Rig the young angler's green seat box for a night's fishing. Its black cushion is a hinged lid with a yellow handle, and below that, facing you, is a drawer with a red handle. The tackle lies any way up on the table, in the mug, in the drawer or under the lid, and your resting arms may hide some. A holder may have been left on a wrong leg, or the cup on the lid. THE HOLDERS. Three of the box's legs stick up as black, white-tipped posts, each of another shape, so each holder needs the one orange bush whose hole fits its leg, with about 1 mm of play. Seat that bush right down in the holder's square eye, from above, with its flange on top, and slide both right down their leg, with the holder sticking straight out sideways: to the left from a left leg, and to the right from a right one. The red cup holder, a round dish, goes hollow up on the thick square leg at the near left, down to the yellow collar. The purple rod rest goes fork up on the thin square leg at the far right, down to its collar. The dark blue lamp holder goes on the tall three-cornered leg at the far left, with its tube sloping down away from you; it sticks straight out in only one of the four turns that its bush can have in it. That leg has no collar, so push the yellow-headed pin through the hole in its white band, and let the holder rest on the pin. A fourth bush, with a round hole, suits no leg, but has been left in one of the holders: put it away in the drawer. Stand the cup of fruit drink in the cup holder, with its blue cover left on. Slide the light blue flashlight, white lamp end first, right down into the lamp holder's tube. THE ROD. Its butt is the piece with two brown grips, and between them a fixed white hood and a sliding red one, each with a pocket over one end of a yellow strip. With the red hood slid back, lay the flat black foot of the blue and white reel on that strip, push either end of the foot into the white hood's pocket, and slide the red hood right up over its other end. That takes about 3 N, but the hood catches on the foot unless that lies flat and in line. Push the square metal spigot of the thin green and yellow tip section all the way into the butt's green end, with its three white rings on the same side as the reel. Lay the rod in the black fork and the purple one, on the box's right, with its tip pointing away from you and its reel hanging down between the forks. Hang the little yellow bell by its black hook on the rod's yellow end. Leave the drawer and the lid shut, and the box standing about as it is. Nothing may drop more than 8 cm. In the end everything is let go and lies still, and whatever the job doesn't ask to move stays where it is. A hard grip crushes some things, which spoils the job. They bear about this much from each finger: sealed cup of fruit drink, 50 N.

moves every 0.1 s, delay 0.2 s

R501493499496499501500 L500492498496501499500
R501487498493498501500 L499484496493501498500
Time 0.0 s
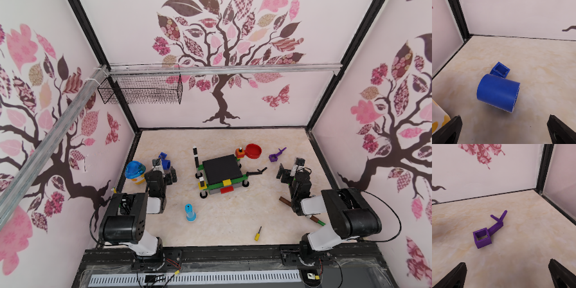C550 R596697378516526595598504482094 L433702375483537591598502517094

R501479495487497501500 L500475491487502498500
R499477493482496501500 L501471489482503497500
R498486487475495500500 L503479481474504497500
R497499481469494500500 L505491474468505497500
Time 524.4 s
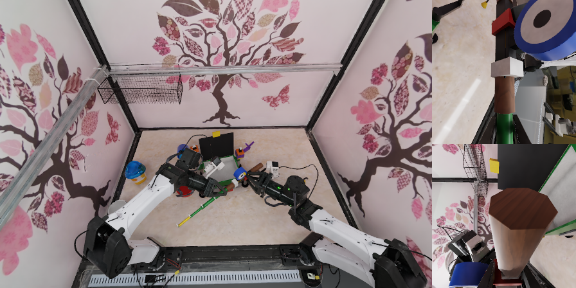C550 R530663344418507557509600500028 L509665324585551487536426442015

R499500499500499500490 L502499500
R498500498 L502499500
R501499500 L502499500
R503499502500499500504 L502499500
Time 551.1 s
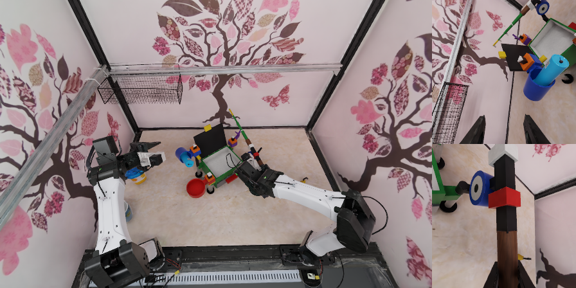C550 R556679362535553577569430517020 L447641359563534570513584447041

R507524489490504500490
R507527489490502499490
R508529489490501498490
R508531490490500497490
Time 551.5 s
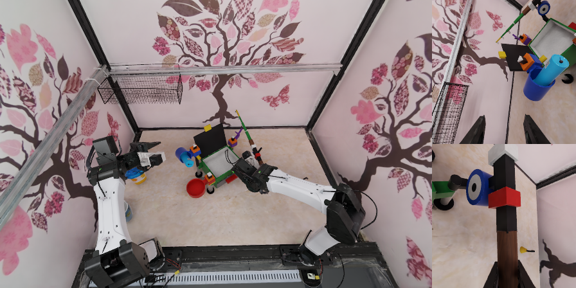C550 R557681363542558570572432513020 L447641359563534570513584447041

R507532490490500497490
R504529491489499497490
R503527491488499498490
R503525492488498498490
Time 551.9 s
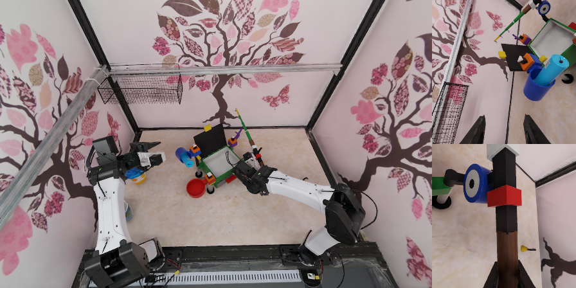C550 R558683362543557570573432510020 L447641359563534570513584447041

R500522491489497497490
R498520490490496496490
R498520490490496496490
R500520491490496496490
R501520491490497496490
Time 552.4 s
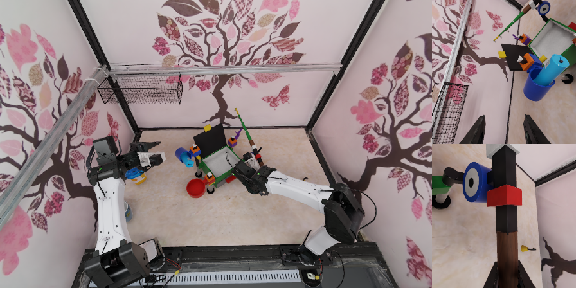C550 R558684362544556570572432510020 L447641359563534570513584447041

R501520491490497497490
R501520491490497497490
R501520491490497497490
R501520491490497497490
R501519491490497497490
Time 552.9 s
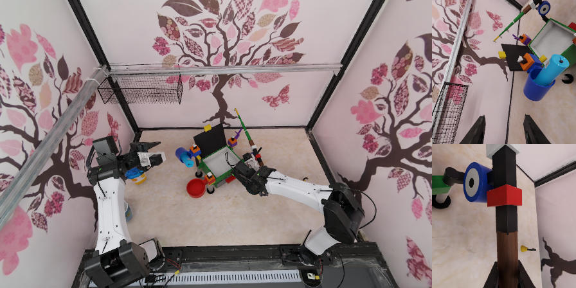C550 R558684362544556571572431509020 L447641359563534570513584447041

R501519491489497497490
R500510495495499499490
R499500500500500500490
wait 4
R502494494498500499490 L514495501499498500500
R504487488497500498490 L527490502497496501500
R505479484498500498490 L539493504491494500500
R505470483 L541496507487491498500
R504466487503501502490 L529499511486488497500
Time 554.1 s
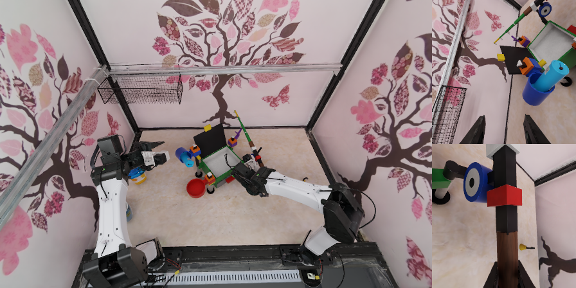C550 R558684361545556570571430511020 L450641359562535570513583446041

R516466488503503501490 L526500513485486497500
R528469488502504500490 L528501515484485496500
R532472489501504499490 L528502514485486496500
R539480494500504499490 L530507512484486496500
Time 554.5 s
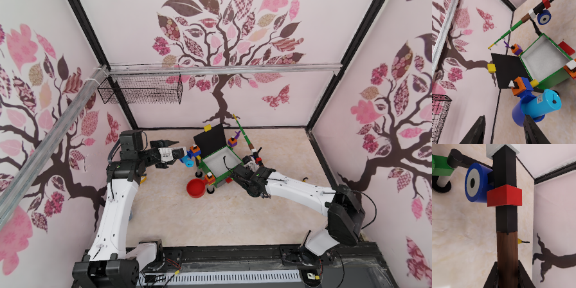C550 R559681356546558567567428516020 L466641360560545566517573434041

R547489497499503499490 L529510512484485497500
R547494499498502499490 L530510511484487497500
R543493501500501499490 L530512511485487497500
R537490504502500499490 L529514511485487496500
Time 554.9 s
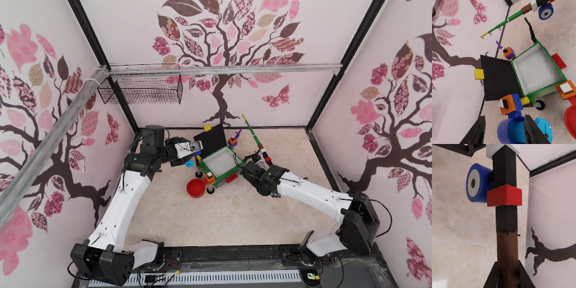C550 R571679354550560563567427517020 L478645362556555562525561424041

R537491505502499498490 L532516510485487496500
R531487506504499499490 L532518510485488497500
R523482507506499500490 L532520511486488497500
R517479509508498501490 L531521510487489497500
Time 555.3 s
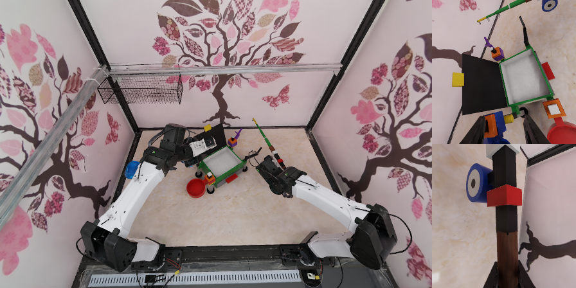C550 R584680354553561559565426519020 L489652364552564557533546418041

R512480508508499501490 L524515508490491497500
R508484505507500501490 L524514509491492497500
R504486504507500502490 L527515509491492497500
R503487503507501502490 L533520509490493496500
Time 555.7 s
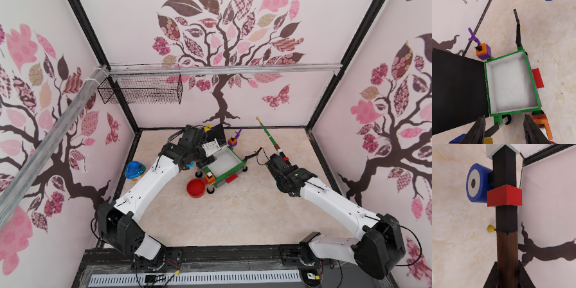C550 R589678356553560560563425520020 L499661366548572550540533415041

R503487502507501503490 L529518508492495497500
R504487502507502503490 L528518509492494497500
R504487501507502503490 L531516510493494496500
R503489501506502503490 L536519510492494495500
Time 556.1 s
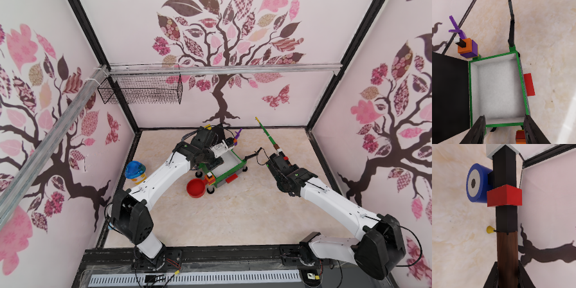C550 R589678356552560561562425520020 L506670366546578543546521413041

R502492501504501502490 L530516508494495496500
R502496501 L528517511494494496500
R501498501 L527514512494494495500
L528514514495494495500
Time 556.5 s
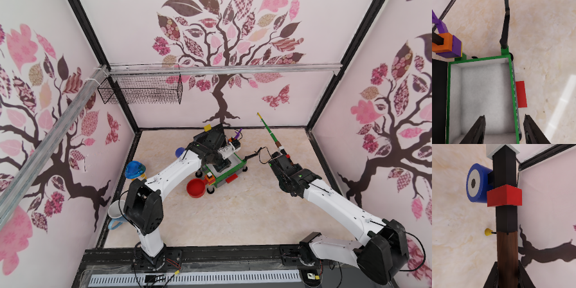C550 R590675356551558563565425516020 L514678367545582536550511414041

L526514511495495496500
L520508507497497496500
L517505507499499497500
L515503506500500497500
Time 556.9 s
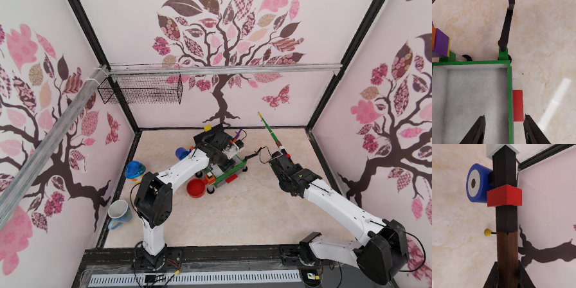C550 R590675357551558563565425516020 L520685370544584533556503417041

L515505506
L515506505500501498500
L514506505
L514506504
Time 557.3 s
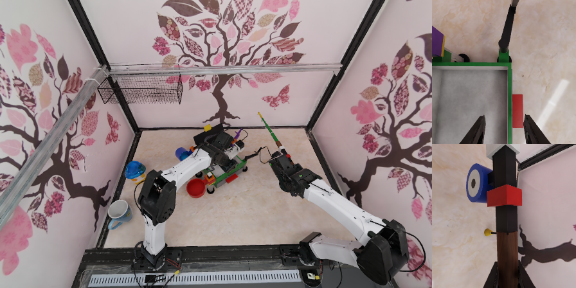C550 R590675357551558563565425516020 L521688371543584532558501419041

L514505505500501498500
L514504504
L513502503
L512499503501502498500
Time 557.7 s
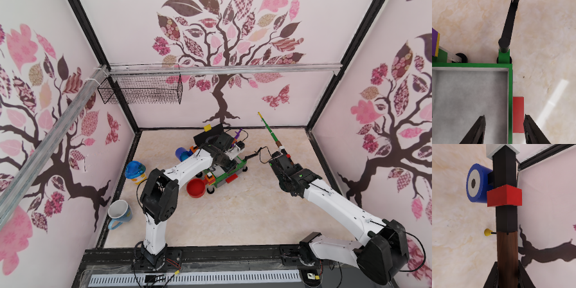C550 R590675357551558563565425516020 L522690372543585531559500419041

L512496503502502498500
L512496503502502498500
L512497502502502498500
L511497502502502498500
L509498502
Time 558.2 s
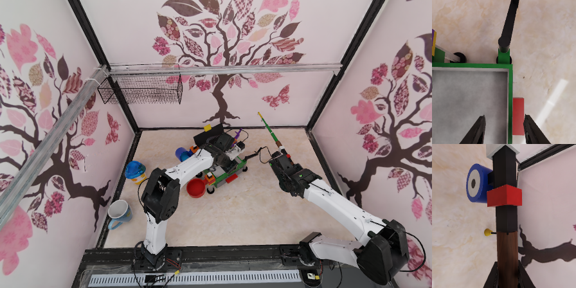C550 R590675357551558563565425516020 L522691372543585531559500419041

L506498502
L503499502
hold
hold
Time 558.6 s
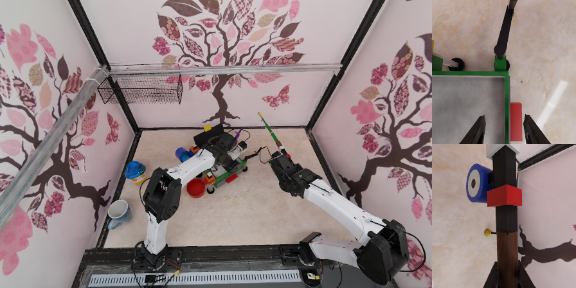C550 R590675357551558563565425516020 L525691373544584531558500418041

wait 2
L504507502
L508513504
L509514505
L508513505
L506509505
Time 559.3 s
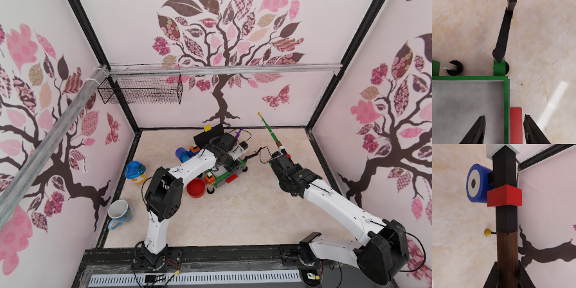C550 R590675357551558563565425516020 L526693373545584531557500418041

L506506506
L505506505
L504505504
L503505504
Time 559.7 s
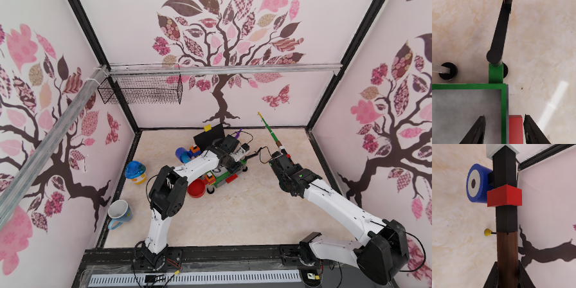C550 R590675357551558563565425516020 L529697374545584530556500417041

L503506504
L503507505
L501505504
L500502503
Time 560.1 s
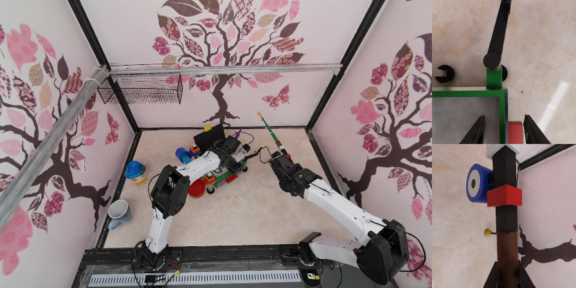C550 R590675357551558563565425516020 L530699375545584530556499417041

L499499503
L499499502
L499499502
L498500502
L498500502
L498500502
L498500501
hold
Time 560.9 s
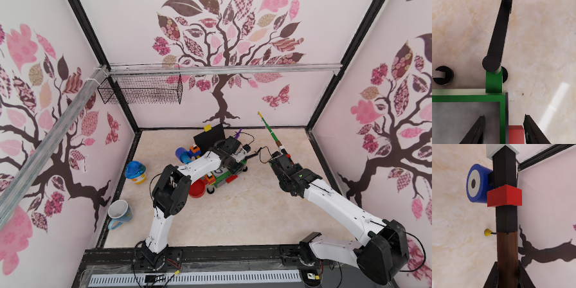C550 R590675357551558563565425516020 L530700375545584531557499418041

hold
L499500500500500500460
L500500500500500500460
L500500500500500500481
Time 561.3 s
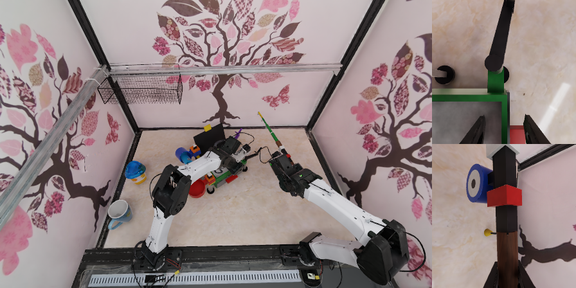C550 R590675357551558563565425516020 L530700376545584531557500418030

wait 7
L499498493500503500496
L499497487499506499496
L498497482499508499496
L498497476499511499496
L497498470499514500496
